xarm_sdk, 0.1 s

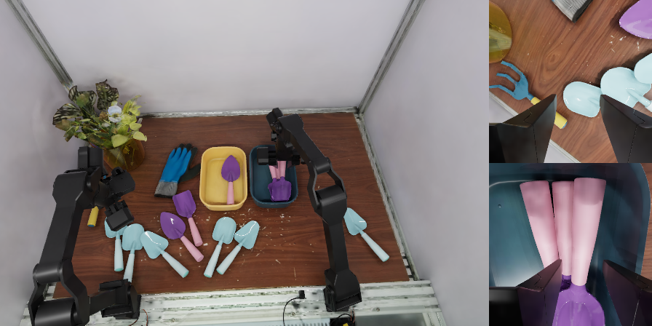R 444 -188 62, 4 -7 -100, -5 -100 7, 36. L 268 338 175, 30 4 -95, -80 -53 -27, 37. Camera -111 -21 967, 53 -3 -84, -3 -100 1
right.set_servo_cartesian([444.1, -188.2, 62.2, 175.9, -2.2, -2.6])
right.set_gripper_position(352)
left.set_servo_cartesian([267.5, 337.8, 175.1, -164.3, -7.4, -58.4])
left.set_gripper_position(367)

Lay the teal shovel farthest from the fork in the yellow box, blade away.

right.set_servo_cartesian([421.1, -211.9, 98.2, 176.7, -2.5, -0.7])
right.set_gripper_position(351)
left.set_servo_cartesian([267.6, 337.9, 175.4, -164.3, -7.4, -58.3])
left.set_gripper_position(369)
